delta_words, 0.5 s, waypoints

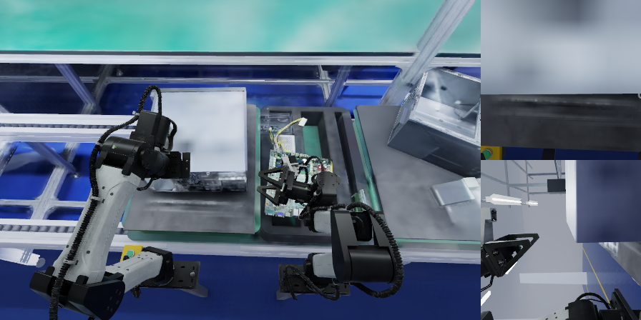R 52 688 340, -96 0 28, 0 100 -2, 93. L -208 612 348, 0 92 40, 100 -1 1, 94. Camera 858, -2 85 52, 100 2 0

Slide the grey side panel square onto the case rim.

R right 0 open 1 L left 2 down 1 near 8 tipnear 3 cw 1 tipleft 1
